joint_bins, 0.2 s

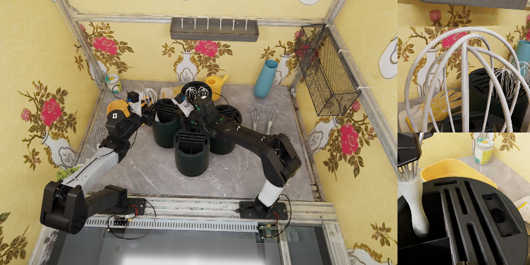R joints 43 97 70 4 -15 -8, 348 80 223, 47 80 -38, 87 -49 3, 1. L joints -14 61 34 27 17 -4, 350 171 288, 86 -50 0, -50 -86 6, 36. Camera -199 -27 941, 53 1 -85, 3 -100 1

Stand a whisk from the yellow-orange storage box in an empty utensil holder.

128 128 128 128 128 128 4 128 135 113 150 128 128 0
